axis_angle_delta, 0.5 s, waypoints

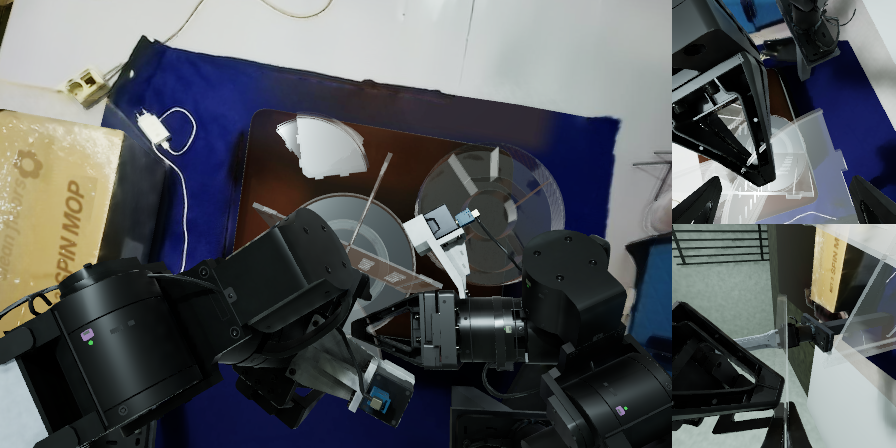R 154 -67 349, -5 96 -29, -4 -29 -96, 3. L 144 -42 354, -11 -52 -85, -91 40 -13, 93. Camera 174 -38 835, 16 1 -99, 5 -100 0

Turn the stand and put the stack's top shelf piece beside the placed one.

right position: 0.0 -0.1 0.3; rotation: 0.84 -0.22 0.50 0.7; gripper: 0.0
left position: 0.9 2.5 2.2; rotation: 1.00 0.03 0.02 0.9; gripper: 9.5
